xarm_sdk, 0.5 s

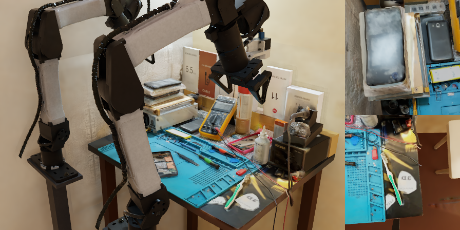R 277 -271 308, 47 0 -88, 0 -100 0, 93. L 393 264 277, 58 -3 -81, -7 -100 -1, 87. Camera -397 -781 592, 61 70 -38, 75 -66 0
right.set_servo_cartesian([276.9, -271.4, 307.9, 180.0, -28.2, 0.0])
right.set_gripper_position(850)
left.set_servo_cartesian([393.4, 263.7, 277.3, -179.5, -35.8, -4.1])
left.set_gripper_position(792)

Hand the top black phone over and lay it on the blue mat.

left.set_servo_cartesian([418.3, 257.7, 282.2, -180.2, -39.7, -4.9])
left.set_gripper_position(789)
